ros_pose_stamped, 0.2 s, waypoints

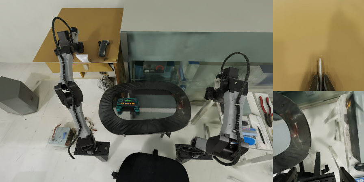R 237 -377 247, 32 -7 -95, -24 -97 0, 64. L 601 428 294, 84 -6 -53, -8 -100 -1, 11. Camera -191 14 977, 54 3 -84, 4 -100 -2
right_pose: {position: {x: 0.2368, y: -0.3767, z: 0.2473}, orientation: {x: 0.979, y: -0.118, z: 0.163, w: 0.018}}
right_gripper: {position: 0.0638}
left_pose: {position: {x: 0.6009, y: 0.4280, z: 0.2937}, orientation: {x: 0.875, y: -0.039, z: 0.482, w: 0.015}}
left_gripper: {position: 0.0110}

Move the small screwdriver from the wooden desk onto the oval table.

right_pose: {position: {x: 0.2367, y: -0.3767, z: 0.2472}, orientation: {x: 0.979, y: -0.118, z: 0.164, w: 0.018}}
right_gripper: {position: 0.0644}
left_pose: {position: {x: 0.5968, y: 0.4277, z: 0.2889}, orientation: {x: 0.884, y: -0.039, z: 0.466, w: 0.021}}
left_gripper: {position: 0.0000}
